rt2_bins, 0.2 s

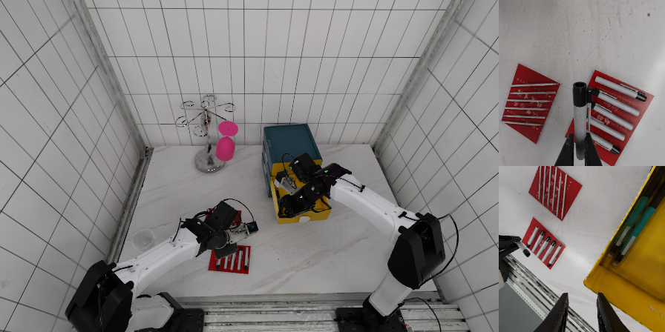R 288 -53 170, 3 44 -90, 49 -79 -37, 31. L 224 126 98, 31 -26 -91, -92 -31 -22, 9. Camera -125 73 906, 64 -1 -77, -1 -100 1

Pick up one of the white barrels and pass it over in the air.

0 129 138 133 151 158 155 172 133 115 139 137 98 87 255
